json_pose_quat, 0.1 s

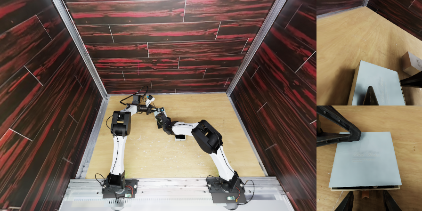R 446 48 26, 76 15 -63, 20 -98 1, 45. L 530 90 51, 13 -94 -33, -88 -26 41, 0. Camera -112 61 892, 63 1 -78, -1 -100 -3
{"right": {"position": [0.446, 0.048, 0.026], "rotation": [0.041, -0.899, -0.093, -0.426], "gripper": 0.045}, "left": {"position": [0.530, 0.090, 0.051], "rotation": [0.468, 0.717, -0.387, 0.343], "gripper": 0.000}}

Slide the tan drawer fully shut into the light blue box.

{"right": {"position": [0.452, 0.052, 0.023], "rotation": [0.044, -0.902, -0.107, -0.416], "gripper": 0.046}, "left": {"position": [0.524, 0.091, 0.034], "rotation": [0.465, 0.740, -0.370, 0.315]}}
